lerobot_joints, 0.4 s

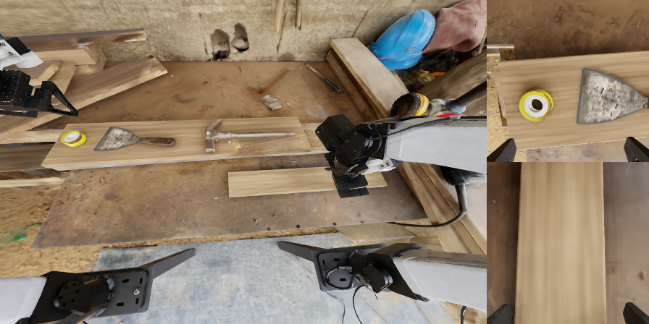R joints 11 92 45 -47 30 102, 234 -351 35, 3 -50 -86, -100 -1 -3, 94. L joints 18 108 102 -71 6 19, 392 421 183, 26 -2 -97, -3 -100 1, 94. Camera 103 -7 451, 44 -7 -90, -8 -100 4
{"right_j1.pos": 10.8, "right_j2.pos": 91.7, "right_j3.pos": 44.8, "right_j4.pos": -47.3, "right_j5.pos": 30.1, "right_j6.pos": 101.8, "right_grip.pos": 99, "left_j1.pos": 18.3, "left_j2.pos": 107.6, "left_j3.pos": 102.1, "left_j4.pos": -70.7, "left_j5.pos": 5.8, "left_j6.pos": 19.1, "left_grip.pos": 99}

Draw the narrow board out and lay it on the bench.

{"right_j1.pos": 12.8, "right_j2.pos": 79.8, "right_j3.pos": 50.3, "right_j4.pos": -61.5, "right_j5.pos": 32.8, "right_j6.pos": 104.0, "right_grip.pos": 100, "left_j1.pos": 18.3, "left_j2.pos": 107.7, "left_j3.pos": 102.3, "left_j4.pos": -70.6, "left_j5.pos": 5.6, "left_j6.pos": 19.1, "left_grip.pos": 100}
